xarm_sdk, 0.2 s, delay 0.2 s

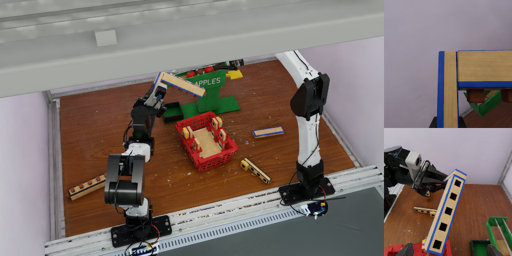R 370 -45 382, 0 96 -30, 100 0 1, 71. L 364 169 306, 88 -41 22, -29 -85 -44, 15. Camera -598 311 1164, 65 -19 -74, -27 -96 1
right.set_servo_cartesian([369.8, -45.5, 382.3, 177.6, -72.7, 92.4])
right.set_gripper_position(664)
left.set_servo_cartesian([363.9, 168.6, 306.1, -64.0, -60.3, -138.0])
left.set_gripper_position(143)

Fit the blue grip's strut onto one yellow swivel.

right.set_servo_cartesian([376.3, -3.5, 364.5, 223.0, -67.2, 46.5])
right.set_gripper_position(675)
left.set_servo_cartesian([360.3, 157.8, 336.5, -55.1, -56.3, -146.4])
left.set_gripper_position(0)
